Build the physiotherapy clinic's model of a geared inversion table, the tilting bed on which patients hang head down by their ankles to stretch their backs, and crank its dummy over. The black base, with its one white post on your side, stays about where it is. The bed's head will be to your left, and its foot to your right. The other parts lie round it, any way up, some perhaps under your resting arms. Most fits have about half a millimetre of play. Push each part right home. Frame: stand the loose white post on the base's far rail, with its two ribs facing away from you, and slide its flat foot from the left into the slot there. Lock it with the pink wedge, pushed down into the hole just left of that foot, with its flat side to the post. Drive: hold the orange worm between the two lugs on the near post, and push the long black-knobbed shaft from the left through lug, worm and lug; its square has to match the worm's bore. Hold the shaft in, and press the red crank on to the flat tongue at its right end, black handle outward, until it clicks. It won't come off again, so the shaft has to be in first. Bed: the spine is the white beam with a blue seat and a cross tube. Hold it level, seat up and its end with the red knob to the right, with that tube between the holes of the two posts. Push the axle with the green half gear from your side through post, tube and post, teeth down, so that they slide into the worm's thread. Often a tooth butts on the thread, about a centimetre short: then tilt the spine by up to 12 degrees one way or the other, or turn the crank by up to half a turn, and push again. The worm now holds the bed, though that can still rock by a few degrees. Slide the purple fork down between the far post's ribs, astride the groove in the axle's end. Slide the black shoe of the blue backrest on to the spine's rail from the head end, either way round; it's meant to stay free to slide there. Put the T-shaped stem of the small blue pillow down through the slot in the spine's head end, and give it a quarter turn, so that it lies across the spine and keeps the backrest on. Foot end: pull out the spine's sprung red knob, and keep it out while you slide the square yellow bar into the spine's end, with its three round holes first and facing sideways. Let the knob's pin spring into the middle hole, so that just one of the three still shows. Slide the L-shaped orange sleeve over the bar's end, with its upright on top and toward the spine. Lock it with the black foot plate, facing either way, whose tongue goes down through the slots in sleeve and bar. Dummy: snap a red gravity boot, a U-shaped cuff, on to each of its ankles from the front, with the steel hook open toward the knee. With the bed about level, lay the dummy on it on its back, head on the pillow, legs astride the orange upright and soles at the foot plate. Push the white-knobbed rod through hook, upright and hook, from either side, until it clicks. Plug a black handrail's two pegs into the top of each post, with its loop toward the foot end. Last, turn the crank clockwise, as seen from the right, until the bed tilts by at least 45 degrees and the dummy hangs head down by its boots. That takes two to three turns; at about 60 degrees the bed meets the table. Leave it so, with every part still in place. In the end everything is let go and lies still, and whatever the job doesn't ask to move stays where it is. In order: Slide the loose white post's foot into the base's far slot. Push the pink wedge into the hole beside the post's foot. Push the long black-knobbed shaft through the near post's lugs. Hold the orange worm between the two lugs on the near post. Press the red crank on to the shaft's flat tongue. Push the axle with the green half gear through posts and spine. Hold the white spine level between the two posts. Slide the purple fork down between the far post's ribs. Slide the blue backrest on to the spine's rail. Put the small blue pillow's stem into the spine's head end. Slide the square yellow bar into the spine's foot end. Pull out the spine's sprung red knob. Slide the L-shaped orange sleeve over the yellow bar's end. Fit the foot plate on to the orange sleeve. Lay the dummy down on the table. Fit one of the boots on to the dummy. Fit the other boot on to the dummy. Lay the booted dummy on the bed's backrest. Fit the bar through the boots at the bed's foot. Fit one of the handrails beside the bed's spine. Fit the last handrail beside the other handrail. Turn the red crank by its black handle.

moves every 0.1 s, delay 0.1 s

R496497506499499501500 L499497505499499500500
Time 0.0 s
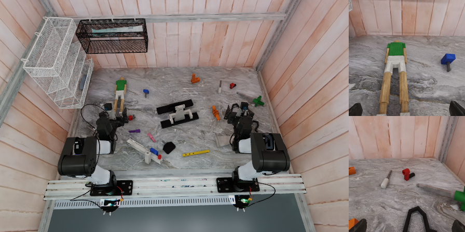C561 R581716379514518597599498486092 L418718377502524597600497499092

R493495511498498502500 L497494510497498501500
R490492519495498503500 L499490516495499501500
R487488524493497503500 L501486519493500502500
R485485525489497504500 L502485518490500502500
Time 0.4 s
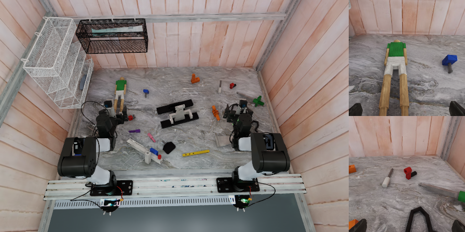C561 R580716382512522597599498488092 L418717381501527596600497499092

R484487522485497504500 L501487516486500502500
R482488516482496504500 L501487510482500502500
R482489510480496504500 L500487505480499502500
R482488501478497503500 L500485496479499502500
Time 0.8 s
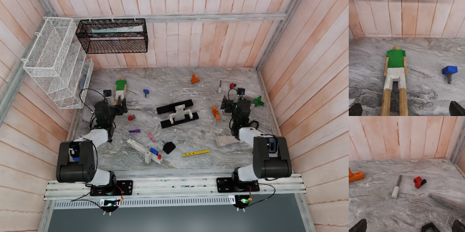C561 R575708390508531595600500492092 L418709388501535594600497499092

R481485495478497503500 L500485490478499502500
R481481486478497503500 L501483481478500502500
R483478479478497502500 L501480475478500502500
R485476470478498502500 L502477466478500502500
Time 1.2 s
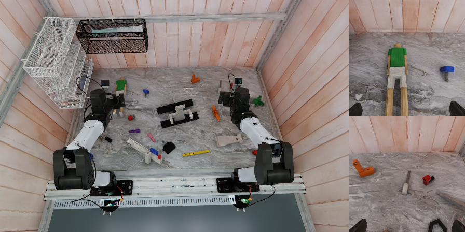C561 R569700392503546589600501496092 L418699388501549587600498501092

R486474463478498502500 L502475461478500502500
R489473453477498501500 L502475452478500502500
R492472447477499500500 L501475445478500502500
R495472437477499499500 L501476436477500502500
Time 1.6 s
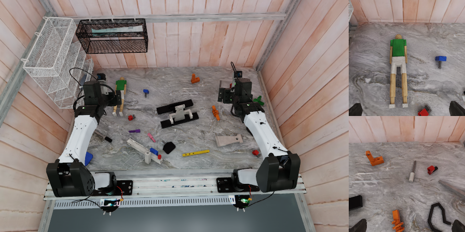C561 R565688384500561580600501499092 L418687379500562578600498501092

R496473431477499499500 L501476430477500502500
R500477426478499498500 L501479427478500503500
R502479425478500498500 L501483426478501503500
R505485429480500498500 L501489431480501503500
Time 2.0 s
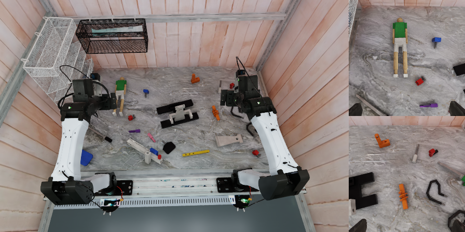C561 R562676367498573568600501502092 L418675362500574568600499502092

R506487434482500497500 L501492437482501502500
R507492444485501497500 L500497446485501502500
R506493452487500498500 L500497454487501502500
R505497471492501499500 L500500473491500501500
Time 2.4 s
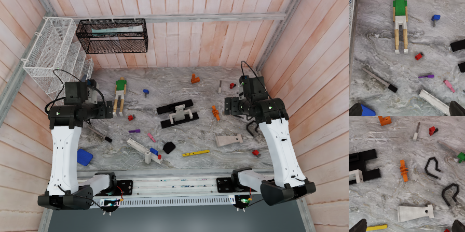C561 R563671351498582558600500503092 L419670347499582557600500501092

R503500487496500499500 L500501489495499500500
R501500495 L500503496
R500499497 L500502498
R501499497 L500502498
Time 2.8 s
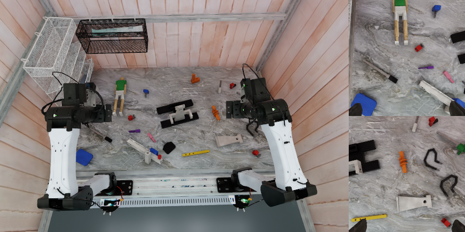C561 R563671347498584554600500504092 L419670343499584554600500502092

R501499497 L500501498
R500499497 L500501498
R500499497 L500501498
R501499497 L500501498
R500499497 L500501498
R500499497
R500499497
R501499497
R501499497
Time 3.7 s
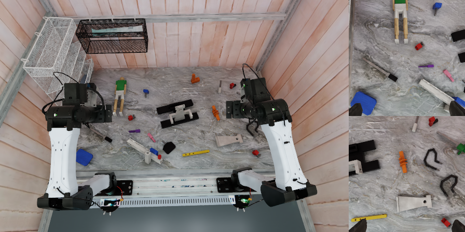C561 R563671347498584554600500504092 L419670342499585552600500502092

R500499497
R500499498
R500499498
R503508500496504502500
R505517503492508505500
R508528506488513507495
R511536509485517509495
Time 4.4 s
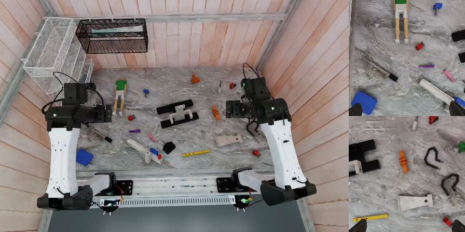C561 R564673348498586551600502500091 L419670342499585553600500502092

R513543509484521511492
R515545509484525513495
R517547508484528514493
R518547507484529515495
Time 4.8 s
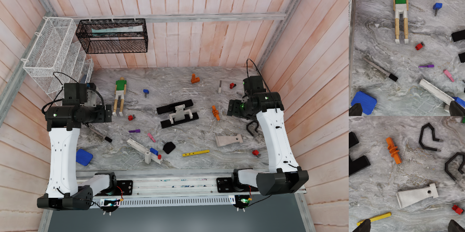C561 R569686350500594535597509478082 L419670342499585553600500502092

R518546504484530515492
R517546501484531515495
R516544497484531514493
R515544494484531514495
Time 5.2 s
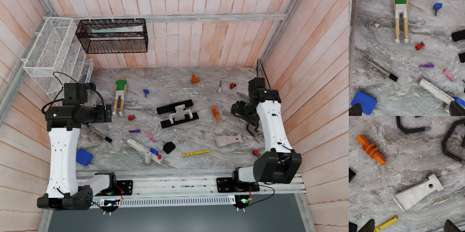C561 R576702351495598518584514448074 L419670342499585553600500502092

R514543490484532514500
R513542488484532514500
R512540485483532514500
R511539483483532514500
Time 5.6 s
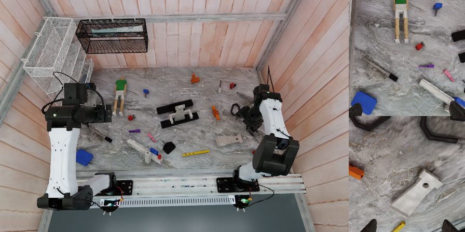C561 R582715349486599505561512422070 L419670342499585553600500502092

R508535481483530513500
R505532479484529513500
R502526481485525511500
R501522482486523511500
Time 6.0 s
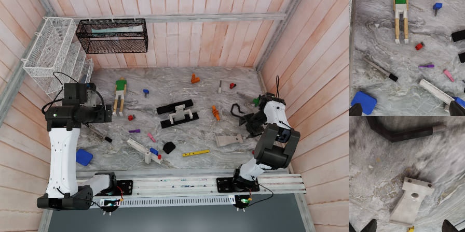C561 R585725345476597497537506407070 L419670342499585553600500502092

R499517484488519509500
R498514485489517508500
R500508494495510504500
R503504503500504500500
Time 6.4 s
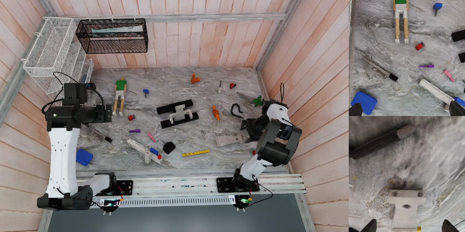C561 R587732341468594493517499401070 L419670342499585553600500502092

R502502503
hold
R499501496
R498500494497501501500
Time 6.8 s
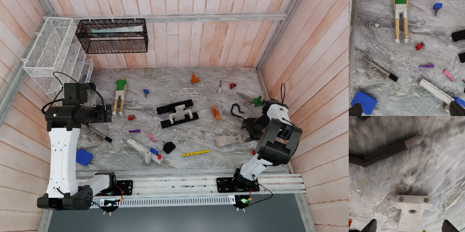C561 R588733344469595497515502401070 L419670342499585553600500502092

R498500493496501502500
R498500493496501502500
R497500493496501502500
R497500493496501502500
R497500493496501502500
R497500493496501502500
R497500493496501502500
R497500493496501502500
R498500493496501502500
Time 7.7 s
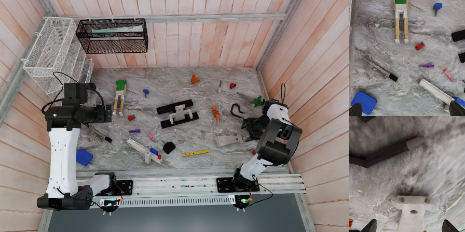C561 R588733344469595497515502401070 L419670342499585553600500502092

R498500494497501501500
R499500496
R500500497
R500500498
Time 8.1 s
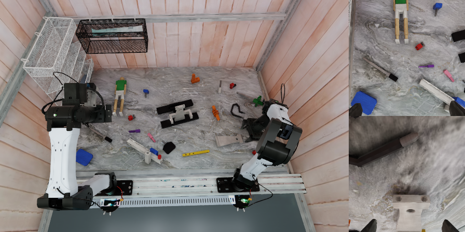C561 R588733343468595495514500401070 L419670342499585553600500502092

R500500497
R500500498
R500500498
R500500498
R500500497
R500500498
R500500498
R500500498
R497505497
R495511497499500501500
R493518497
R493522500
R494523503
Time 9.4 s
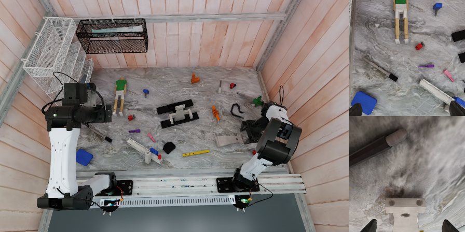C561 R587736340467594493513497401070 L419670342499585553600500502092

R493522506
R496515507503499500500
R498508507504499500500
R499504507503499499500
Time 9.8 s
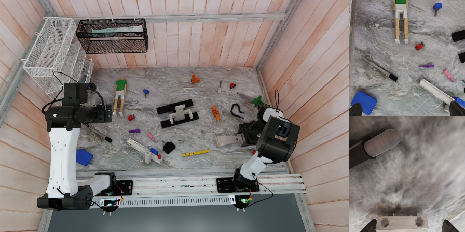C561 R585741340466594493513497401070 L419670342499585553600500502092

R499502505
R499502504
R499502503
R499502503
R499502503
R499502503
R499502503
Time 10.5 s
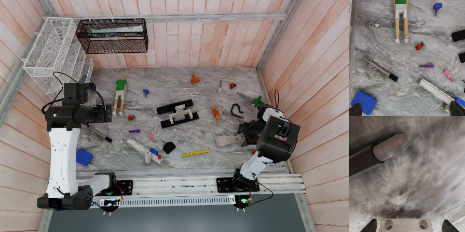C561 R585742341467594494513498401070 L419670342499585553600500502092

R499502502
R499501501
hold
hold
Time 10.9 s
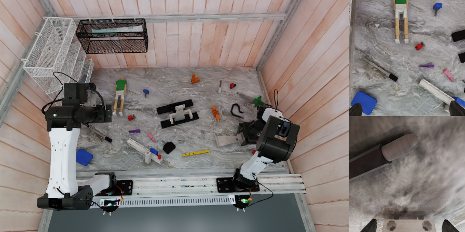C561 R585742342467594495514499401070 L419670342499585553600500502092

R499501500500500500460
R499501500500500500460
R499501499500500500460
R499500499500500500460
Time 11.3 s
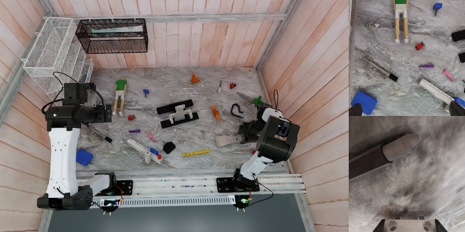C561 R585742342467594495514499401050 L419670342499585553600500502092

R500500499500500500460
R500500499500500500460
R499500499
R499500499
R499500499
R500500499
R503489500501500500490 L506503509501501497500
R506478501502500500490 L512506518502502494500
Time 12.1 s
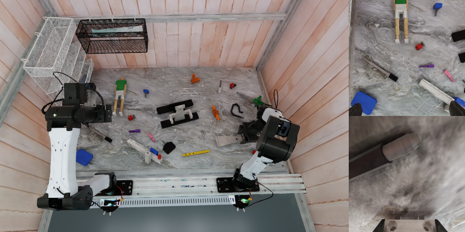C561 R585742342467594495514499401050 L419670342499585553600500502092

R508464502502498498490 L518506532505504492493
R509451503503496497490 L521506541508506490493
R502445510509487492490 L527504552511508488488
R492446513512479489490 L532501559515510487492
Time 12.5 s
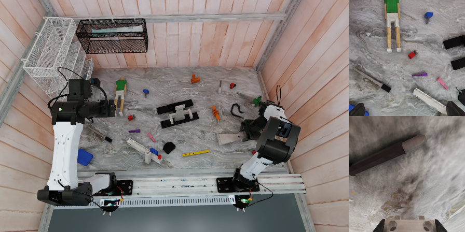C561 R587735344471596496516501401050 L423672351506582556600494498085

R486448517515473486490 L539498564517512485488
R483449521517471484490 L543496565519513484491
R486448528521472483490 L547494564520515483486
R488446533524472482490 L550493562522516482490
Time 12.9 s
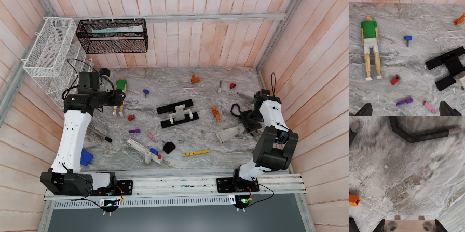C561 R583722350484599505541511409050 L434674369523572565597482485069

R485444536525472482490 L553492558523518481485
R482442538527472482490 L556490555524520481490
R477440539528473483490 L559489547524522481484
R474437540529473483490 L560488540525524481489
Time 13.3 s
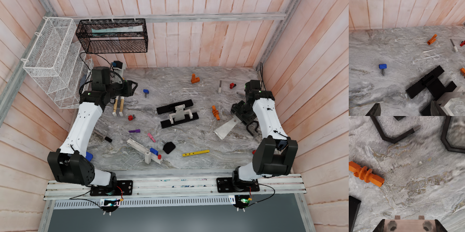C561 R575710358496598520567518428050 L449676387545554571589471465050

R471434542531474483490 L560489528525525482484
R468432544533475484490 L558489519525526483489
R463433546534476485490 L556491508525526484493
R458434548534476485490 L554492500525527485500
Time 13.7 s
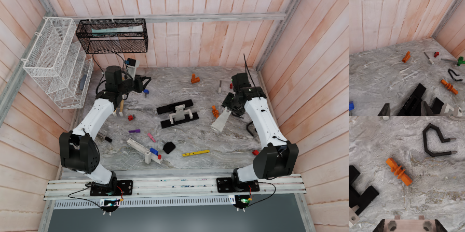C561 R563698367500592539587519455050 L466677396568532566573467440032

R454431548535478486490 L551497489524528486500
R451430547536479488490 L548499482524528487500
R449431546536482489490 L541502474522527488500
R447432543536484490490 L536503470522526490500
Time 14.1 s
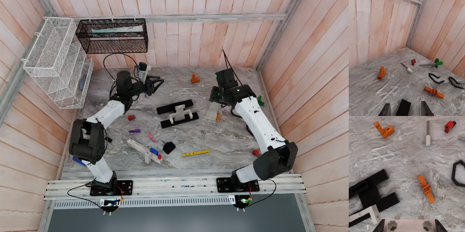C561 R546686376497581559598515485050 L482680395586511550550472418032

R444431540536485491490 L529504468520523492500
R442429538537487492490 L524505467518521493500
R445430533537490494490 L517506469515517495500
R447430530536492495490 L513508473512515496500
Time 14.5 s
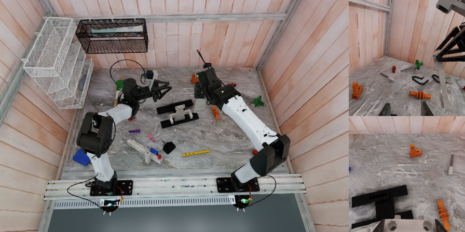C561 R527678383491568573600504508050 L492683388595496530529484406032

R454433525534495497490 L505503483509509498500
R459434522532497499490 L500499493507504499500
R468437518529499501490 L498499497504501499500
R470438515527499505490 L498501499
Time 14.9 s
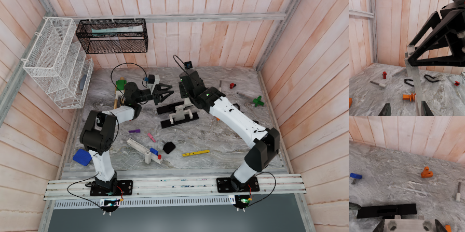C561 R512674386489555583597489520050 L494683383598491520520493402032

R480448511520499507490 L498503499
R488458506514499508490 L498505499
R496461506511500508490 L498506500
R500462507511502508490 L498506500
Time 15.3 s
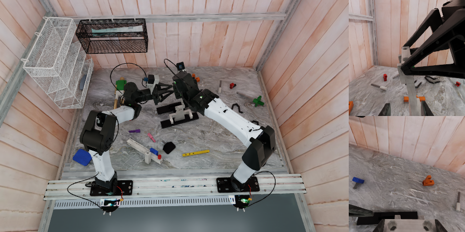C561 R507673386489550586596484522050 L494682383597490520519495402032

R500462507511502508490 L498507500
R500462507511502508490 L498507500
R500462507511502507490 L498507500
R500462507511502507490 L498507500
R500463507510502507490 L498507500
R500465507510502507490 L498507500
R501466507510502507490 L498506500
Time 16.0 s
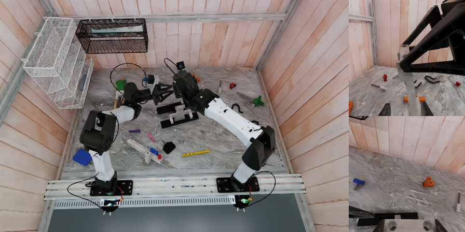C561 R506671387488549586596485522050 L494682382598490520519495402032

R501469506509502506490 L499505500
R501469506509502506490 L500503501
R501469507509502506490 L500502501
R501469506509502506490
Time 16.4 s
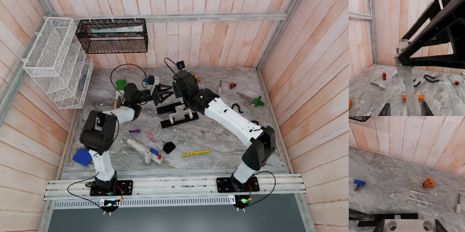C561 R506671387488549586596485522050 L494683382598491520519494402032

R501469506509502506490
R501469506509501506490
R501469506509502506490
R501469506509502506490
R501469506509502506490
R501469506509502506490
R500500500500500500490 L500500500
R500500500
R500503500
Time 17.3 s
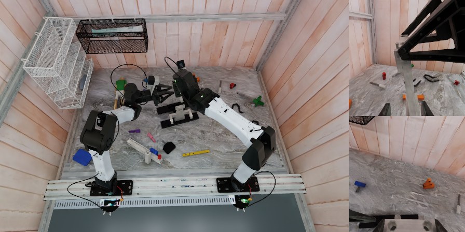C561 R506670387488548587597486522050 L494683382598491519519494402032

R500502500
hold
hold
hold
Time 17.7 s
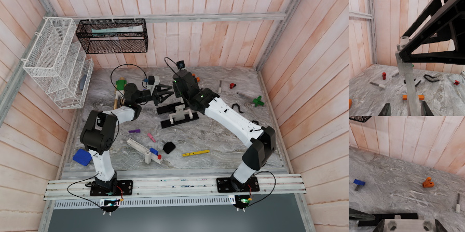C561 R506670386488549586596485522050 L494683382598491519519494402031

hold
hold
hold
hold
hold
hold
R500499500
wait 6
L502505499498500499500
L504509498497499498500
L506515496495498496500
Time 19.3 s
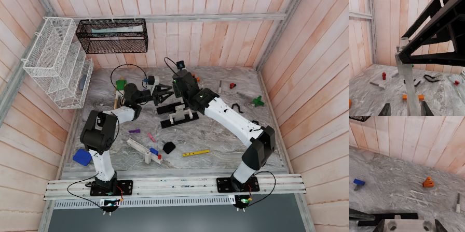C561 R506671387488550586596485522050 L494684382598490519519493402031

L507518496493497495500
L509515495494498494500
L509511495495498494500
L505502498498498495500
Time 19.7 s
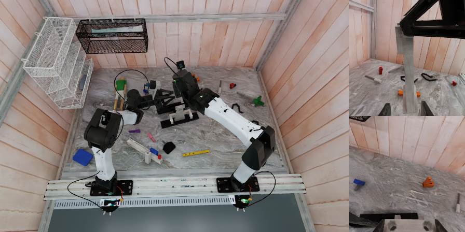C561 R506671387488549586596485522050 L496692381597490521520484403031

L503496499500498496500
L507492502502498497500
L513492503502498498500
L520493504
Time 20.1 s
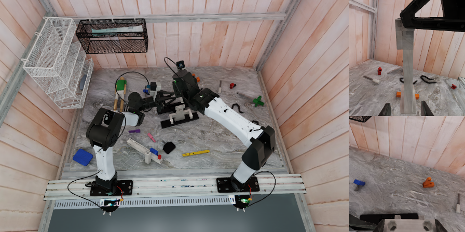C561 R506671387488549586596485522050 L497693380597487523520482404031

L524491507
L523491509
L521493510
L514497508
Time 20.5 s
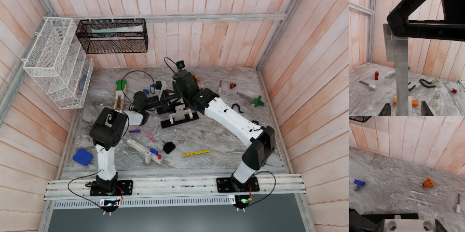C561 R506671387488549586596485522050 L504691381597485522519483403031

L508499507
L504499505
L503498505
L503497504
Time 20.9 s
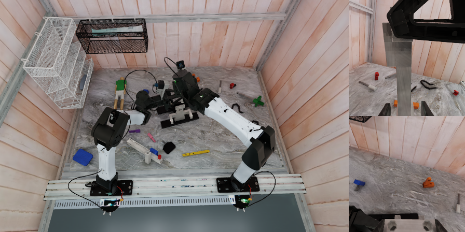C561 R506671387488549586596485522050 L506691381596486523520482404031

L503496504
L503496504
L503496504
L503496504
L503496503
L503497502
L502499501
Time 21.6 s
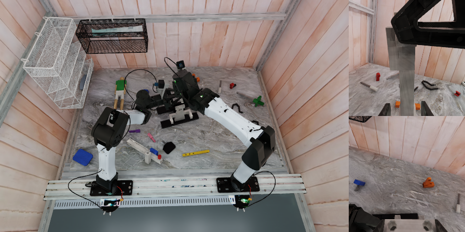C561 R506671387488549586596485522050 L506690382596486524521483404031

L502499500
hold
hold
hold
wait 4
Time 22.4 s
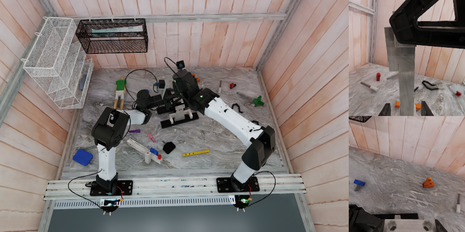C561 R506671387488549586596485522050 L506690382596486524521483404031

L500499501500500500469
L500499500500500500469
L500499500500500500488
L499500501500500500489
